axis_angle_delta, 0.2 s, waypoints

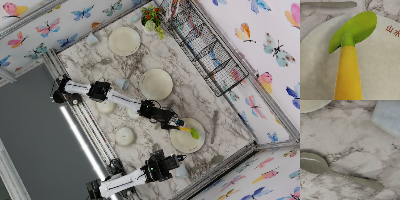R 236 -361 191, 24 -5 -97, -23 -97 0, 93. L 427 -245 81, 48 -67 -57, -81 -59 0, 24. Camera 197 -303 1445, 13 20 -97, 84 -54 0

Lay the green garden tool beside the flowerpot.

right rotation: 0.18 0.98 0.11 0.1
left position: 0.0 -0.1 -0.5; rotation: -0.89 -0.46 -0.01 0.6; gripper: 1.7
